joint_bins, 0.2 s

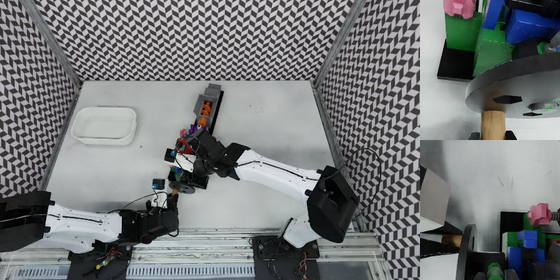R joints 52 87 62 -29 -15 -23, 206 35 136, 13 61 -78, 98 -18 2, 12. L joints -81 73 17 5 -46 -58, 158 77 48, 77 -33 -55, -22 -94 25, 17. Camera -119 -39 880, 52 -1 -85, -1 -100 1

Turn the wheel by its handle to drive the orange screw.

128 129 124 125 128 128 0 128 128 128 128 128 128 0
